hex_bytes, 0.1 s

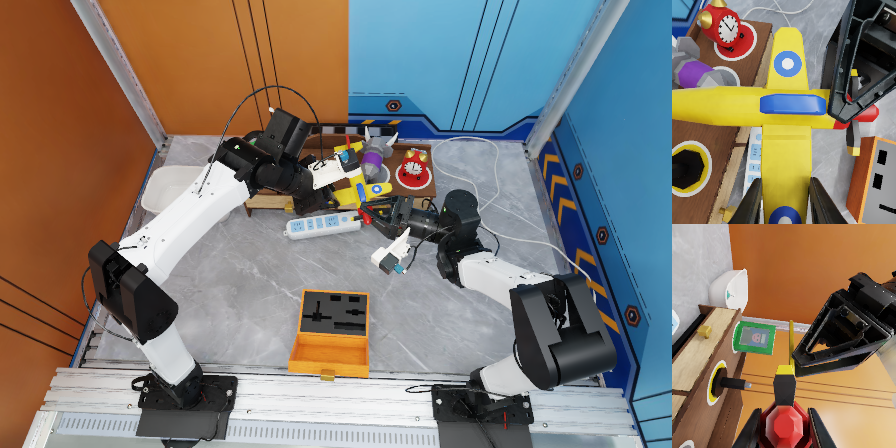R 50 663 455, -95 1 33, -6 -99 -14, 30. L -19 645 477, 58 77 25, 23 14 -96, 33. Camera 905, -1 84 54, 100 2 0

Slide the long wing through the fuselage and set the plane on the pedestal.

800800800800800800FFF81580380E7F67FC7F4B19
